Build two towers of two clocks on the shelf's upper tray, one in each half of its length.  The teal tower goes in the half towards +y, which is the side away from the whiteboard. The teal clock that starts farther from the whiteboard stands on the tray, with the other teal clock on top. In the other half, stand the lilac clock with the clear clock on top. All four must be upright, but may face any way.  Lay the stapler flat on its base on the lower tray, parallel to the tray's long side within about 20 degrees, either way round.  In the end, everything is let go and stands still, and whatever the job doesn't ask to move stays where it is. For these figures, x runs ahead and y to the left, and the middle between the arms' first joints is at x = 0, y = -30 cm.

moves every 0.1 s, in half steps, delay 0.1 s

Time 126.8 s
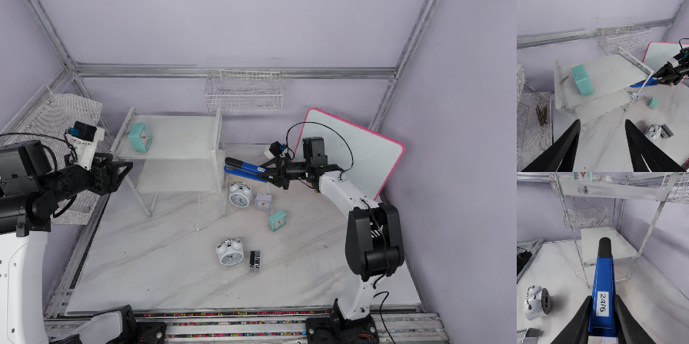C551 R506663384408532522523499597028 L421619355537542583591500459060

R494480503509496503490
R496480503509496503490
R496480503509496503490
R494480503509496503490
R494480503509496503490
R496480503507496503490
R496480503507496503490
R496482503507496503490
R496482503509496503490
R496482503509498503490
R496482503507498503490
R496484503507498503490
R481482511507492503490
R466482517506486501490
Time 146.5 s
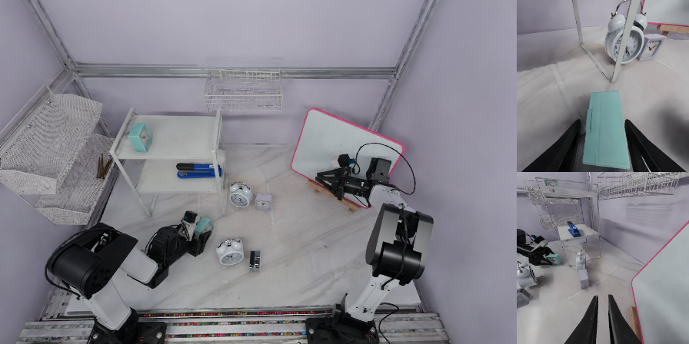C551 R555672387414521547548500588012 L457714359546547576587494451059

L495494497
L500490500
L502490500
L502492500
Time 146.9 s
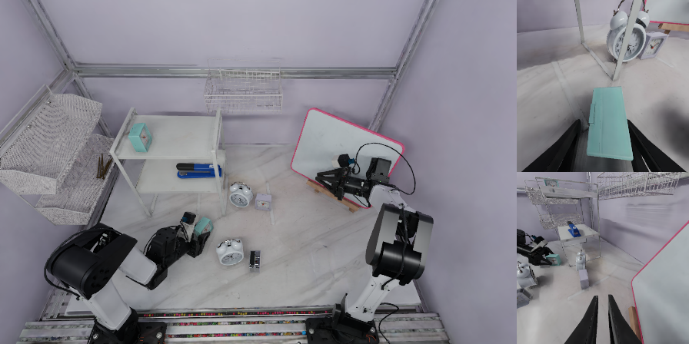C551 R555672387414521547548500588012 L456714359545547576587494452059

L502494498
L502496498
L502496498
L502496498
L502496498
L502496498
L502496500
L502496500
hold
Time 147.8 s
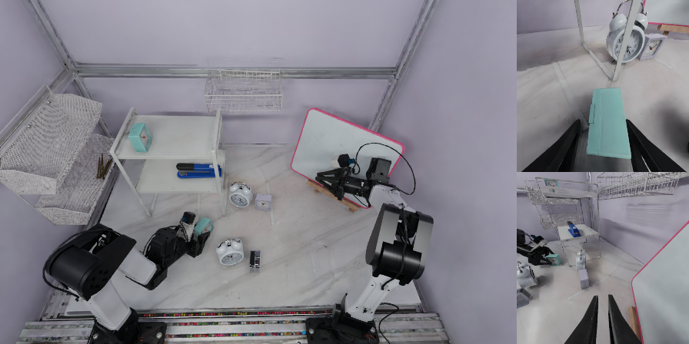C551 R555672387414521547548500588012 L456713358545546576587494452059

hold
L507494503
L513490506
L513492506502500500460
L509496507500500500460
L505500505498498500460
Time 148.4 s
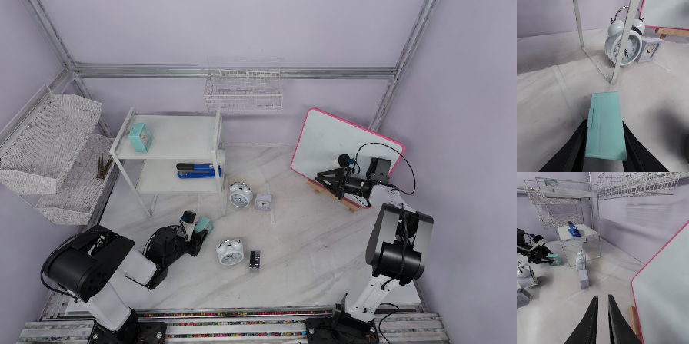C551 R555672387414521547548500588012 L457712359546545576587494451036

L503500506498498500470
L503500506498498500470
L503502506498498500470
L503484508500498500490
L503466510502498500490
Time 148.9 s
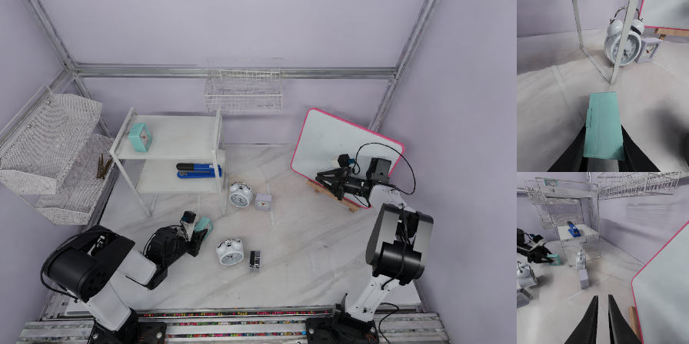C551 R555672387414521547548500588012 L457712359546545576587494451031

L503440510504496497490
L502424512
L497420507498494500490
L492424501492492501490
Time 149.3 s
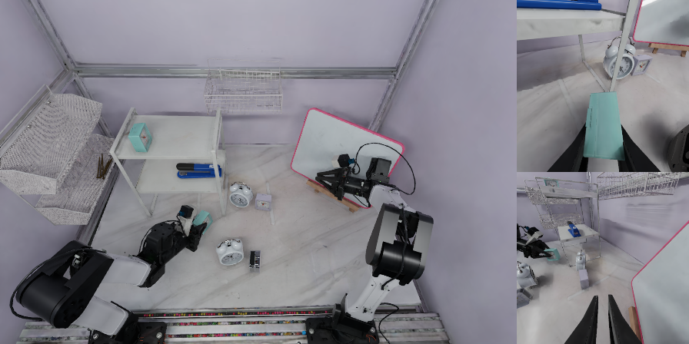C551 R555672387414521547548500588012 L458700360548539579587494451031

L485426496486488504490
L481428493482488505490
L474418492481486505490
L472412490481484505490
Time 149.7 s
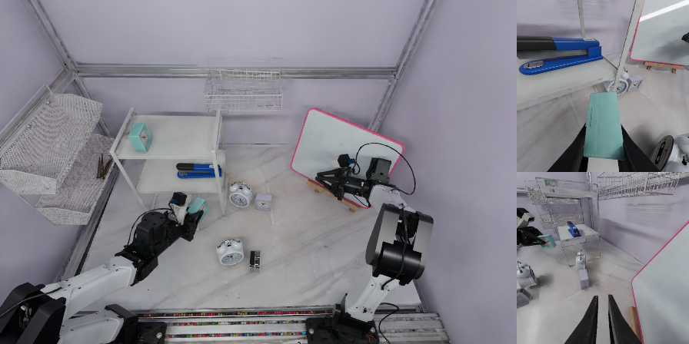C551 R555672387414521547548500588012 L457681360546535581588493453031

L468406489479482505490
L463404485478482503490
L459402484478480503490
L455400484480480503490
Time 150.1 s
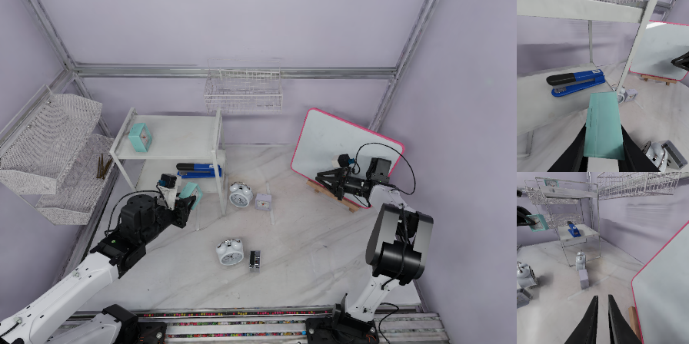C551 R555672387414521547548500588012 L454660360542536583590491458031

L454398489480478503490
L454396491482478503490
L460398500484478502490
L463406508484480502490
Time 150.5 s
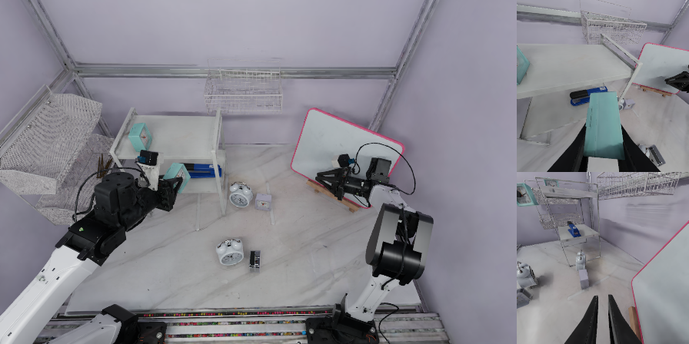C551 R555672387414521547548500588012 L449637359536536586593488466031

L463412520484480502490
L460412528486478502490
L450416544486476502490
L442422555486474502490
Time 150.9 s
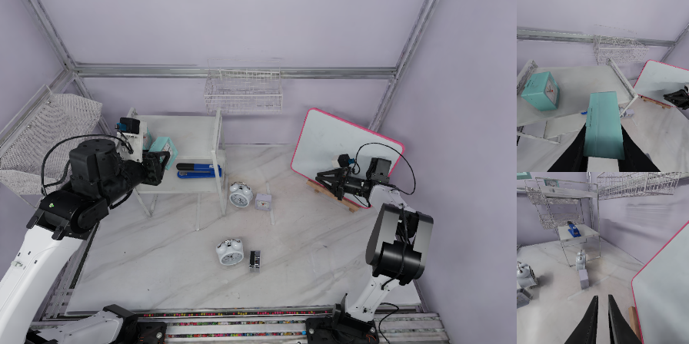C551 R555672387414521547548500588012 L444617363529537588596486474031

L431444567484474500490
L428464571482476501490
L429488569482478501490
L435498568482482499490
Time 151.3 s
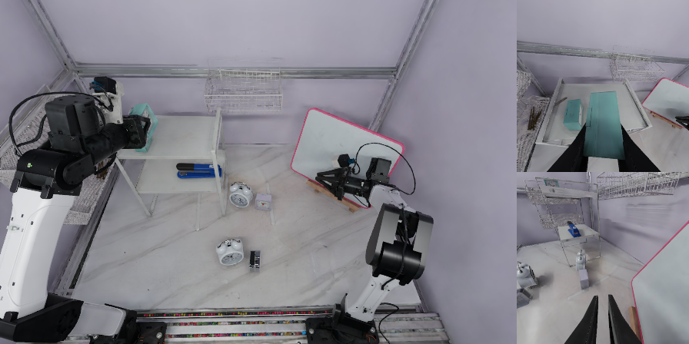C551 R555672387414521547548500588012 L432602376516538591598485489031

L448510556484486498490
L457512551486488498490
L474524532486492498490
L485530520490496498490
